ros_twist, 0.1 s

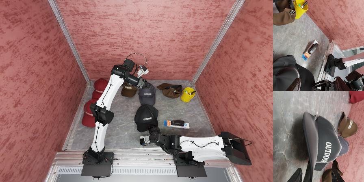R 174 -47 110, 73 36 -58, 49 30 82, 39. L 366 -16 339, -8 -86 -51, -64 -35 69, 50. Camera -117 60 890, 63 -1 -77, 1 -100 1

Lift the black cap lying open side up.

right_twist: {linear: {x: 0.088, y: -0.030, z: 0.053}, angular: {x: 0.41, y: 0.22, z: -0.56}}
right_gripper: {position: 0.040}
left_twist: {linear: {x: 0.000, y: 0.000, z: 0.000}, angular: {x: 0.00, y: 0.00, z: 0.00}}
left_gripper: {position: 0.050}
